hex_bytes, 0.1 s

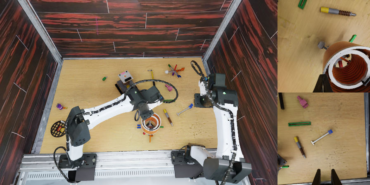R 320 706 356, 2 93 38, 100 -1 -3, 16. L 54 784 325, 23 96 14, 49 1 -87, 4. Camera 936, 1 86 50, 100 -1 0

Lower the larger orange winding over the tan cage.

800800800800800800D427F780081F800800800FFF
